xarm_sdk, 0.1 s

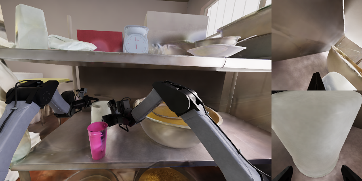R 467 133 82, 68 65 -34, 68 -73 -3, 85. L 593 246 170, 62 -78 8, -65 -46 61, 0. Camera -140 -6 391, 98 -5 -19, -5 -100 3
right.set_servo_cartesian([466.6, 132.6, 82.1, -174.5, -69.8, 37.9])
right.set_gripper_position(787)
left.set_servo_cartesian([592.8, 246.4, 169.7, 82.9, -52.4, 44.0])
left.set_gripper_position(0)

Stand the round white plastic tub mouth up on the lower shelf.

right.set_servo_cartesian([468.9, 141.5, 100.3, -178.3, -74.2, 42.0])
right.set_gripper_position(794)
left.set_servo_cartesian([592.9, 240.5, 152.1, 86.4, -51.0, 38.9])
